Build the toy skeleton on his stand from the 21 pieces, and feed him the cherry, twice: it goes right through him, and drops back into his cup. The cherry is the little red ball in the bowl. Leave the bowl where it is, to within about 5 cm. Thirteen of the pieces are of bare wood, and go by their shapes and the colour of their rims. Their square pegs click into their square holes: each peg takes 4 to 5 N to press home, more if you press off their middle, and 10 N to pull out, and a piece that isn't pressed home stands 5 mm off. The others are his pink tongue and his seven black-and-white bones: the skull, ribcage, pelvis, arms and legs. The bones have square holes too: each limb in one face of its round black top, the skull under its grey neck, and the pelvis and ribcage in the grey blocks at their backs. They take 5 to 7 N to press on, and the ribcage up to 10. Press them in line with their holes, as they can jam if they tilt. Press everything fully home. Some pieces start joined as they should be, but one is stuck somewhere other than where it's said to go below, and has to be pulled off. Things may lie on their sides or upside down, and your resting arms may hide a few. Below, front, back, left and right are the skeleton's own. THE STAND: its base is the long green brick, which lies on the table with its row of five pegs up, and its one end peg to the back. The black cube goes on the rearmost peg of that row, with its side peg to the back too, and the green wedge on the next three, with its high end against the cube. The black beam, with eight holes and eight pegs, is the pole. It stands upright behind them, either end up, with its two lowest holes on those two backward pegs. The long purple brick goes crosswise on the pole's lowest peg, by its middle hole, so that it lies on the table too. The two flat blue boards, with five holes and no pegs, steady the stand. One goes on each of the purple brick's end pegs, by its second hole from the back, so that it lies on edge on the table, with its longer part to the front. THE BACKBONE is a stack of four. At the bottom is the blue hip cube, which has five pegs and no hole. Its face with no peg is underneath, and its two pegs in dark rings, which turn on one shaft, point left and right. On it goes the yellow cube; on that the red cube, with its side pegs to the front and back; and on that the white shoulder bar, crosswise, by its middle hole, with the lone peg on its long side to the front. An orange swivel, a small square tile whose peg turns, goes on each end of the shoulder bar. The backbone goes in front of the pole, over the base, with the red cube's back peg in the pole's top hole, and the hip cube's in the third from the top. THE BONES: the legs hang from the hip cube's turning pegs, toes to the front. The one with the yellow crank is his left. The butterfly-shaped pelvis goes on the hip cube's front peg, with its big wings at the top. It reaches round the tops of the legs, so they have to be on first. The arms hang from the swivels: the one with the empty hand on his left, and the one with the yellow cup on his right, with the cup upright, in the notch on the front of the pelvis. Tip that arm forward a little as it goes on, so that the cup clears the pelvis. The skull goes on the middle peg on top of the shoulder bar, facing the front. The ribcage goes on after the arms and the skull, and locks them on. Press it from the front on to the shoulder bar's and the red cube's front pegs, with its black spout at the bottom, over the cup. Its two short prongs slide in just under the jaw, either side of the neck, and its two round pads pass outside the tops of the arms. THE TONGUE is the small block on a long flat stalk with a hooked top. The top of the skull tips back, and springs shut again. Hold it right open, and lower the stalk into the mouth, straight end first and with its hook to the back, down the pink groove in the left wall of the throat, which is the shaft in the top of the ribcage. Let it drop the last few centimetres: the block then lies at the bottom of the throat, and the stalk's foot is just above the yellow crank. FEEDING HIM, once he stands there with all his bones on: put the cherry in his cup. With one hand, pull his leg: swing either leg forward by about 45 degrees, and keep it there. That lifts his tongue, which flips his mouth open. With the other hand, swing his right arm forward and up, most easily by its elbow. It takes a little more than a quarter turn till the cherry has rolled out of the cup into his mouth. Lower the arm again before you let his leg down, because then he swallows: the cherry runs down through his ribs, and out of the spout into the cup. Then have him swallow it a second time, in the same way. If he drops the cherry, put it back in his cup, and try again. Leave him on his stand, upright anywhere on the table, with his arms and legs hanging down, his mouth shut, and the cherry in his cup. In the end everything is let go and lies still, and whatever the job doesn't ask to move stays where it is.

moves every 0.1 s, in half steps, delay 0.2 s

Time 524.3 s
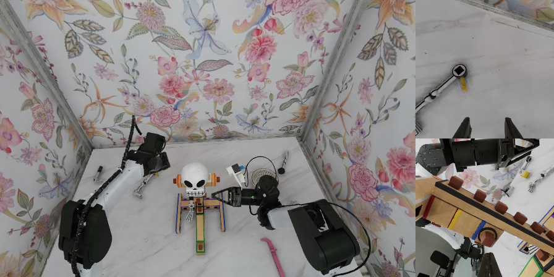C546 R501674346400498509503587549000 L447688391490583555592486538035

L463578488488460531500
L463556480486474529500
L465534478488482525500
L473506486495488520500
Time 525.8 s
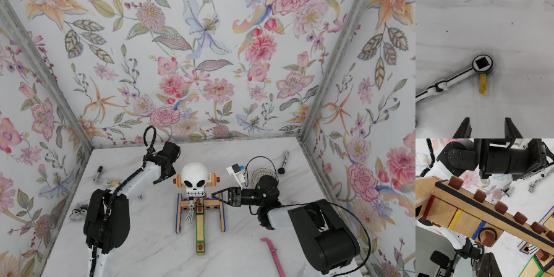C546 R501674346400498509503587549000 L443703389467584543582503557035

L488498497501496510500
L488498497501496510500
L488498497501496510500
L488498499501496510500
L488498497501496510500
L488498497501496510500
L488498499501496510500
L488498497501496510500
L488498497501496510500
L484512507501498510500
L481524513501498510500
L481528517501498510500
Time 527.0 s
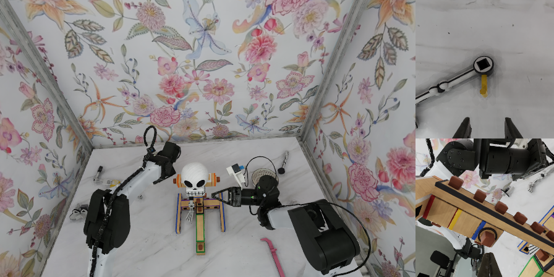C546 R501674346400498509503587549000 L443704389466584543582504557035

L481528517501500510500
L479520519503500508500
L477514519503498508500
L475514518503498508500
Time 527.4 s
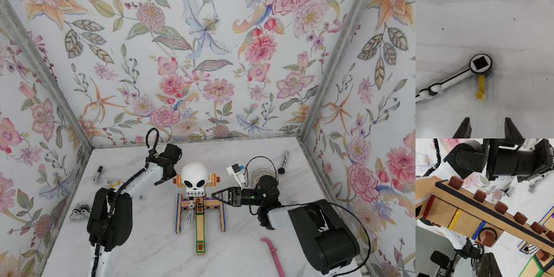C546 R501674346400498509503587549000 L443708391466584543582505556035

L475516514501498508500
L477512515503498508500
L479510517504498506500
L479510515504498506500
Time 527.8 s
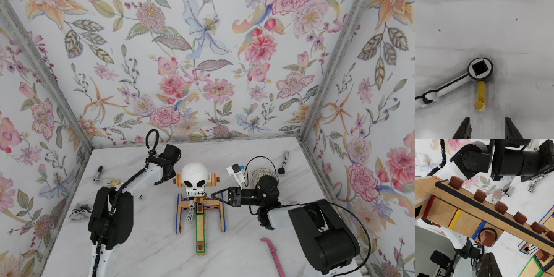C546 R501674346400498509503587549000 L442710392466584542582505556035

L481508513504498506500
L483504509504498506500
L485500509504498506500
L486500507502498506500
